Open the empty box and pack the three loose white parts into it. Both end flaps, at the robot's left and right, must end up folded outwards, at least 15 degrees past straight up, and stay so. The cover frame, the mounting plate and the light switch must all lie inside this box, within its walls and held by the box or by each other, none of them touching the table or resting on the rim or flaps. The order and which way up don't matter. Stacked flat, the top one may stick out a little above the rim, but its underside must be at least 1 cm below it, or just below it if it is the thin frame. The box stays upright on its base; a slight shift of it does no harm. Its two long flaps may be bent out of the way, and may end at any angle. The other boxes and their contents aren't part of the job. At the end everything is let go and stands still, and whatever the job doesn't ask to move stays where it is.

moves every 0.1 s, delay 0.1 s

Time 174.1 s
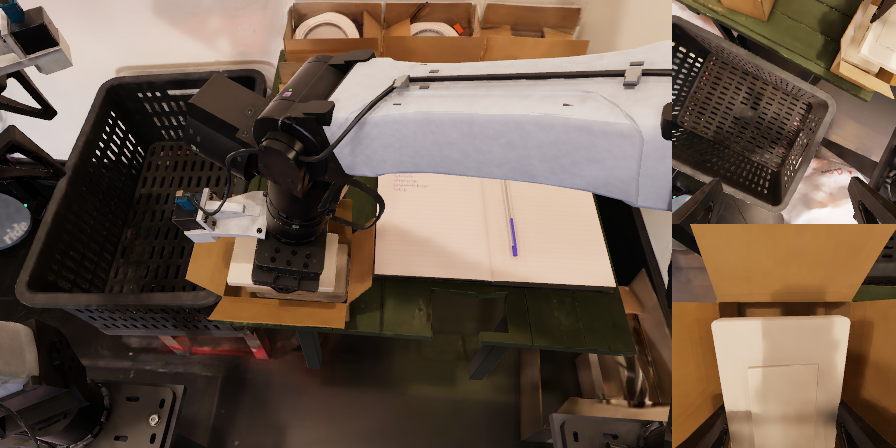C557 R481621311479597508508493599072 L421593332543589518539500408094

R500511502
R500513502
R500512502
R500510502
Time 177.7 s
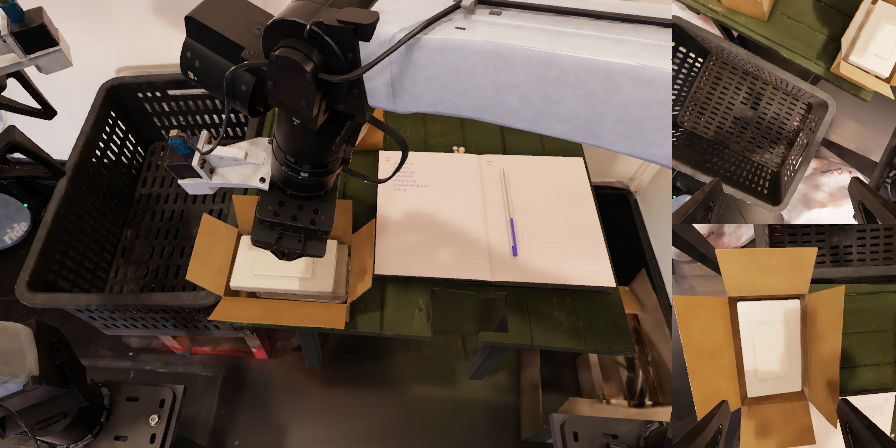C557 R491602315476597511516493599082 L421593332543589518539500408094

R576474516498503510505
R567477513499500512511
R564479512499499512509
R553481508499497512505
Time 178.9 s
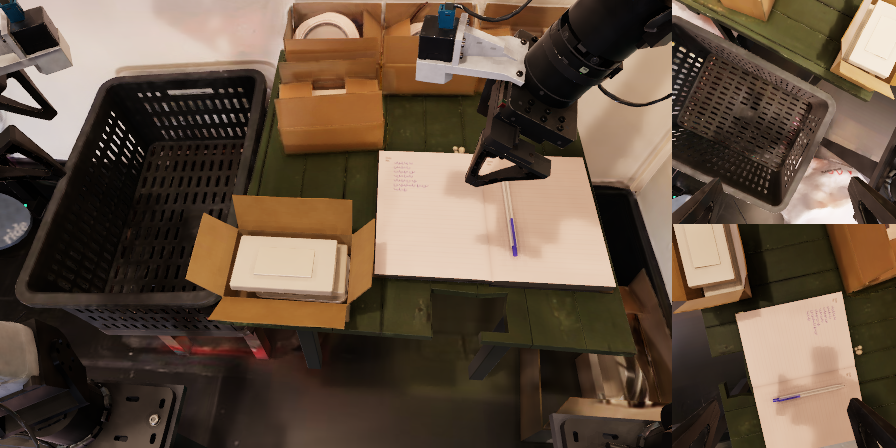C557 R533593328463592512528499596094 L421593332543589518539500408094

R498493491500497503500
R498493491500497503500
R498493491500497503500
R498493491500497503500
R498493491500497503500
R498493491500497503500
R498493491500497503500
R498493492500497503500
R499496494
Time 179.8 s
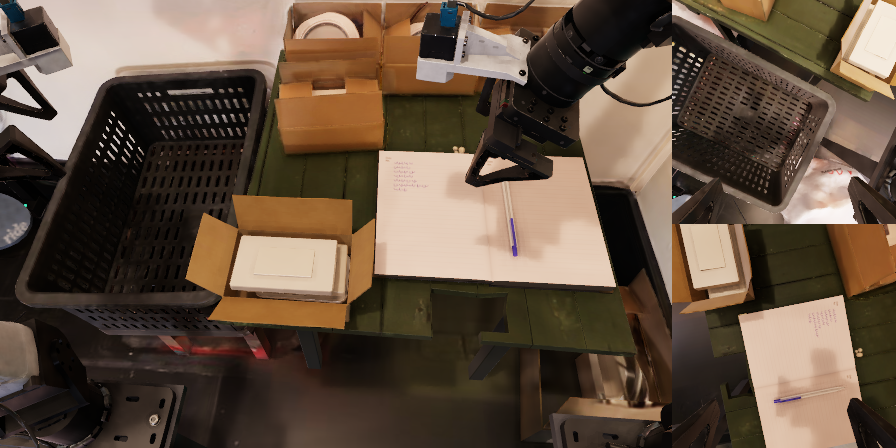C557 R532591326461591512526499596094 L421593332543589518539500408094

R499499497
hold
hold
hold
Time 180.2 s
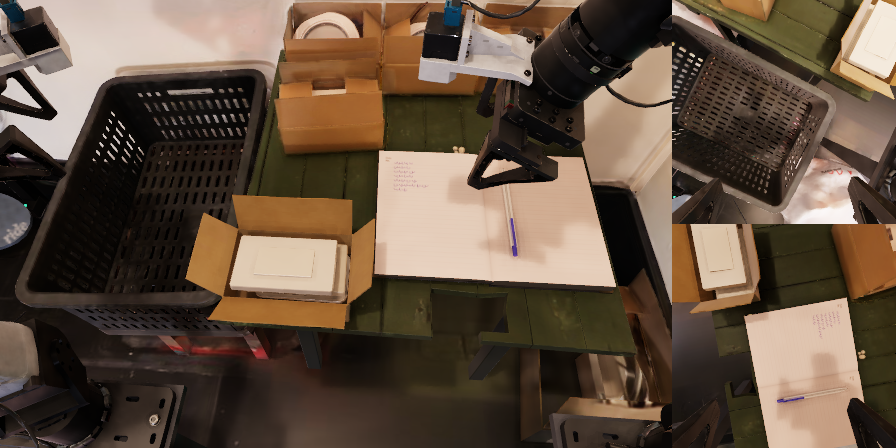C557 R532591325460591511525500597094 L421593332543589518539500408094

hold
hold
hold
hold
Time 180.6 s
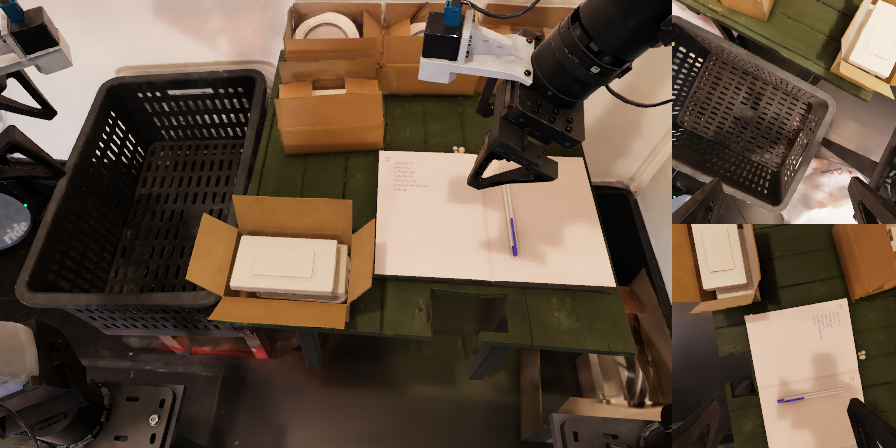C557 R532591325460591510525500597094 L421593332543589518539500408094

hold
hold
hold
hold
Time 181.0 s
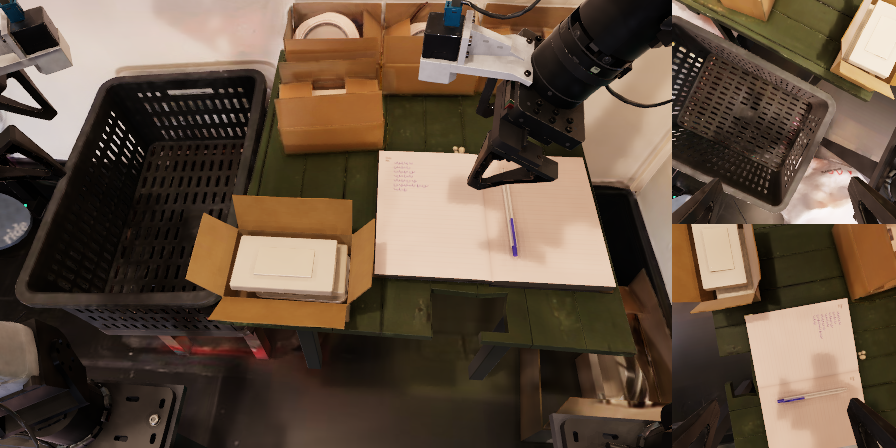C557 R532591325460591510525500597094 L421593332543589518539500408094

hold
hold
hold
hold
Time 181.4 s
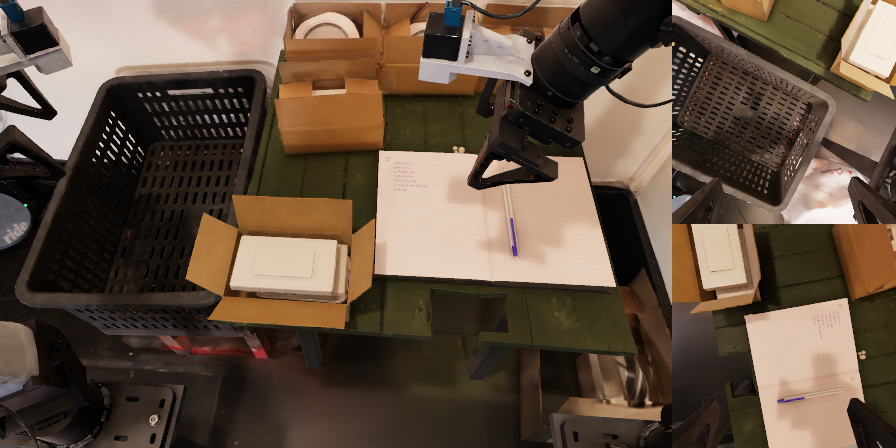C557 R532591325460591510525500597094 L421593332543589518539500408094

done
